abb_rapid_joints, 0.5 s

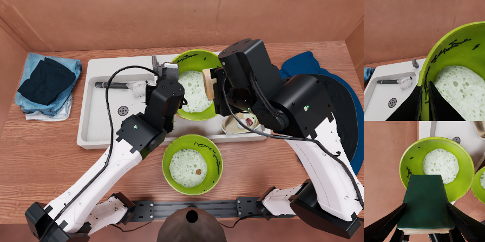R joints 40 89 124 -83 9 111, 284 -57 421, 62 30 -73, -73 -13 -67, 55. L joints -40 75 69 -22 -34 -8, 360 73 339, 92 -3 -39, -9 -98 -15, 7. Camera 3 19 887, 38 2 -93, -3 -100 -4
T_ROB_R: MoveAbsJ [40.0,89.0,123.9,-82.6,9.2,111.3], vmax, fine, tool0;
T_ROB_R: g_MoveTo 54.6;
T_ROB_L: MoveAbsJ [-39.6,75.3,68.7,-22.2,-34.2,-8.0], vmax, fine, tool0;
T_ROB_L: g_MoveTo 6.9;

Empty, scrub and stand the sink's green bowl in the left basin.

T_ROB_R: MoveAbsJ [38.3,93.6,138.6,-80.4,5.9,108.1], vmax, fine, tool0;
T_ROB_R: g_MoveTo 14.2;
T_ROB_L: MoveAbsJ [-43.8,70.7,56.3,-0.4,-35.8,20.5], vmax, fine, tool0;
T_ROB_L: g_MoveTo 0.0;
